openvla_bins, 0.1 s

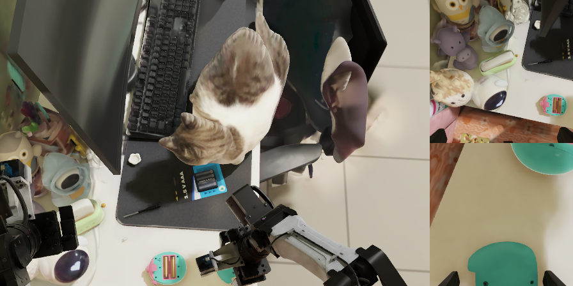R 34 265 1072, -39 53 75, -34 -84 42, 73. L -286 136 817, -7 -4 100, 99 -16 6, 95. Camera 1101, 0 -44 -90

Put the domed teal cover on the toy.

128 128 128 128 128 128 193 128 128 128 128 128 128 255
